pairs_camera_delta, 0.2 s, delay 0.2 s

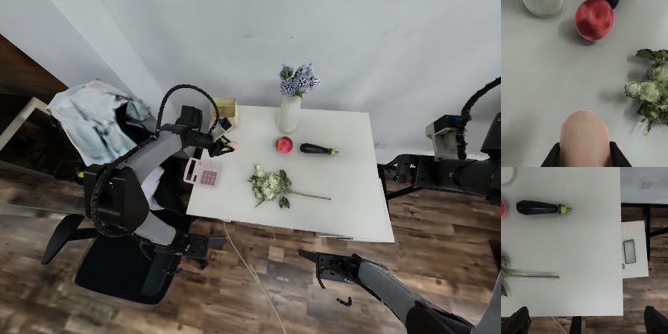R 397 5 425, 13 -9 99, 99 10 -12, 93. L -85 -85 703, 75 10 65, 35 77 -53, 37. Camera 741, -7 -39 -92

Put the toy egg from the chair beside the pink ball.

R: position x=+0 y=+0 z=+0 grip=+1 | L: position x=+109 y=-38 z=+40 rotation rx=+4.5 ry=+13.1 rz=+2.0 grip=-37
